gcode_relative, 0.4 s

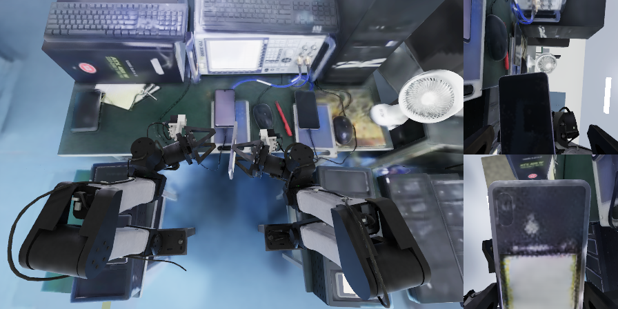R 246 -41 404, 38 92 -12, -17 -6 -98, 80. L 287 35 426, 39 -92 -6, 5 -4 100, 91. Camera 58 -6 997, 30 -3 -95, -4 -100 2

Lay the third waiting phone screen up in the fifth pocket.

T1 G91 G1 X0.3 Y10.9 Z0.2 A0.9 B-0.3 C1.9 S68.1
T2 G91 G1 X0.6 Y-10.9 Z1.2 A-1.1 B-0.2 C-1.8 S92.0
